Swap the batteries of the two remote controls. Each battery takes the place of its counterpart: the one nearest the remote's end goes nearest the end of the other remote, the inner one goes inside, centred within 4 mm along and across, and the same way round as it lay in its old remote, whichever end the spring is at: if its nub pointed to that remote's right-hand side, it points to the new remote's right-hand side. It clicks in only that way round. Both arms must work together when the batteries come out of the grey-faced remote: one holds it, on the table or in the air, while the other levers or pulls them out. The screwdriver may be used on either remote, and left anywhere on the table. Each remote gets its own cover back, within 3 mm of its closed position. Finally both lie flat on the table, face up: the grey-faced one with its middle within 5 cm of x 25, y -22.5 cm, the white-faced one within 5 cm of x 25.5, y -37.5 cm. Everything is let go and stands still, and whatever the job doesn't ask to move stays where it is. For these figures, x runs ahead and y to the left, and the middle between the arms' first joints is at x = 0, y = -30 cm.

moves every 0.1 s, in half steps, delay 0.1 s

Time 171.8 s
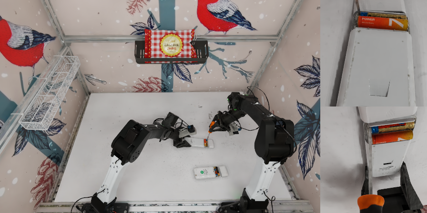C550 R569697371440580495487484402023 L544720365580560496497497400057

R502510499
R502510499
R502510499
R502510499
R502508499
R500508497
R500506497
R500506497
R500506497
R500506497
R500506497
R500506497
R500506497
R500506497
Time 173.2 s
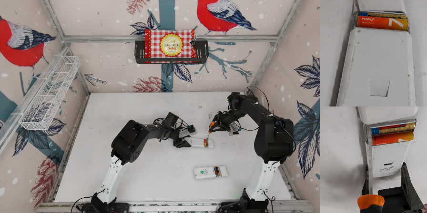C550 R569697371440580494487483402023 L544720365580560496497497400057

R500506497
R500506497
R500504497
R500504497
R500504497
R501506504492498499490
R502506509487498500490
R502506512483498501490
R503508510484498502490
R503508513484498502490
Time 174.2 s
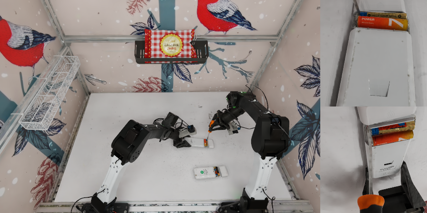C550 R569698373439578487487475404023 L544720365580560496497497400057

R503508513484498502490
R502508509490498500490
R502506503
R501506502
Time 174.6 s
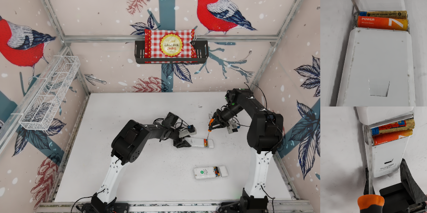C550 R569698375438577482487468406023 L544720365580560496497497400057

R500506500
R501506502
R503506500
R503506500
R501506502
R501506502
R501506502
R500506500
R501506502
R501506502
R500506500
R502498499
R500490497
R500474497504498499490
R502460496509498498490
R508448497519494495490
R513438497527490492490
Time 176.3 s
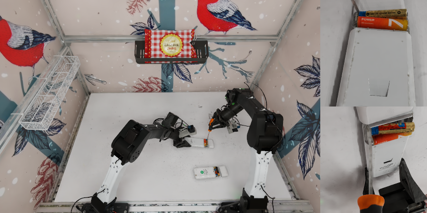C550 R569698375439577482488468406023 L544720365580560496497498400057

R523438497540480486490
R532440495549472481490
R540448496554466478490 L496502495
R540460499554464478490 L496502495
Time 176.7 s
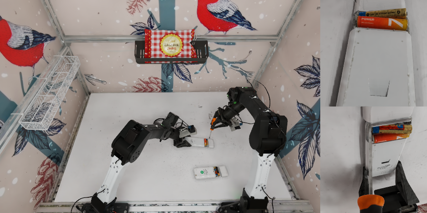C550 R572694374444582486495480402023 L545720365580560497497500400057

R539470505554464478490 L498502494
R541472506555464479490 L499502496
R539466510558462480490 L499502496
R538462513561462480490 L499502496
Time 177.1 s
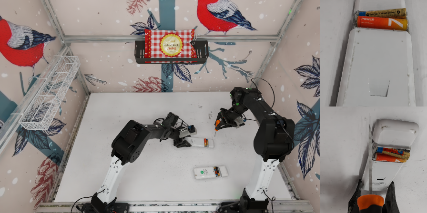C550 R578693372456589494513500401023 L545720365580560497497500400057

R538462516561462480490 L499502496
R538462516561462480490 L498502497
R539462520561462480490 L498502497
R537462521562462479490 L498500497
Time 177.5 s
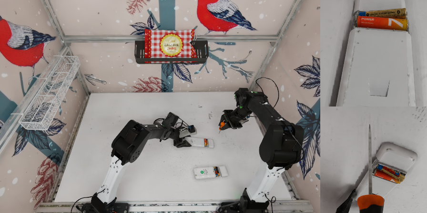C550 R583693370463593505531517407023 L545720365580560497497499400057

R537460524562460479490 L499502496
R537458524564460478490 L498502497
R537460527564460478490 L498502497
R537460527565460476490 L498502497
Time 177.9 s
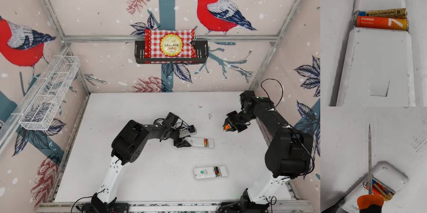C550 R587692369469594515547529417023 L545720365580560497497499400057

R534466530563462473490 L498502497
R532470531563462470490 L498500497
R529480533561464464490 L499500496
R527488534560466460490
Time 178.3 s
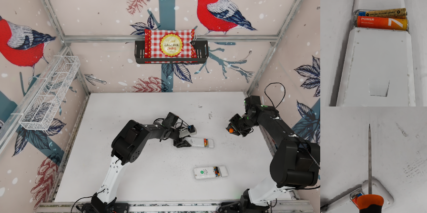C550 R592695367475593528566538435023 L545720365580560497497498400057

R527492537560468457490
R525492541562468456490
R526488546562468453490
R521486549564468452490
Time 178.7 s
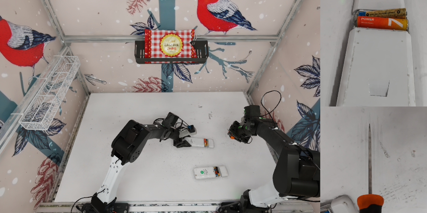C550 R596704364487591538581532451023 L545720365580560497497498400057

R519482554565468453490
R519480554565470453490
R522476557567470452490
R520472558568470454490
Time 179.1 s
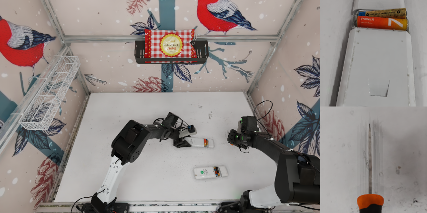C550 R598712363497587550593521469023 L545720365580560496497498400057

R520470558568470454490
R519472556567470452490
R515476554559476461490
R511476555549484471490
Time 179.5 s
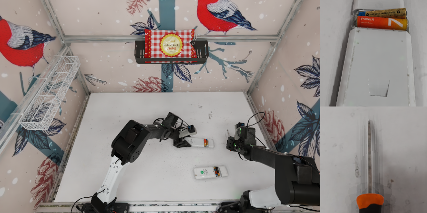C550 R601719363504576564599507486023 L545720365580560496497498400057

R508472552541490481490
R505470545536492487490
R503472536531494491490
R500478528526496495490
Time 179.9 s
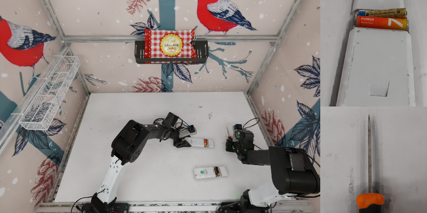C550 R602721367506571571600501491023 L545720365580560496497498400057

R499482521520498497490
R500490516516498498490
R500496510513500497490
R498496507510500500490
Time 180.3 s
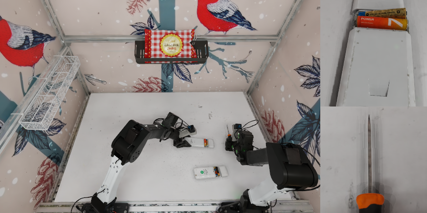C550 R602721369506566575600500492023 L545720365580560496497498400057

R498496501507500499490
R498498497
R496498495
R496498495
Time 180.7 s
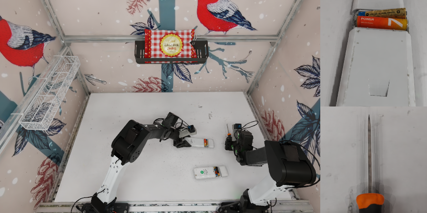C550 R602721370506564577600500492023 L545720365580560496497498400057

R498498494
R498498494
R498498494
R498498494
R498498494
R498498497
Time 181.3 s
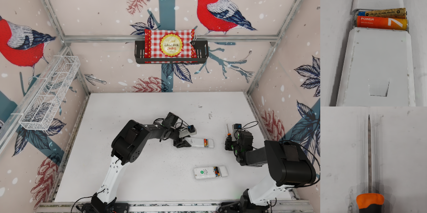C550 R602721370507563577600500492023 L545720365580560496497498400057

R498498497
hold
hold
hold
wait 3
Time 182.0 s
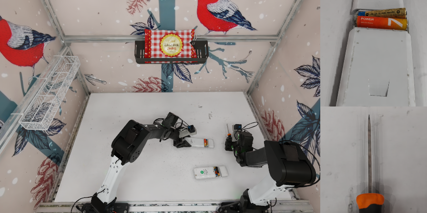C550 R602721370507563578600500492023 L545720365580560496497498400057

R499498498500498500521
R499498498500498500521
R497498500500498500515
R496498501
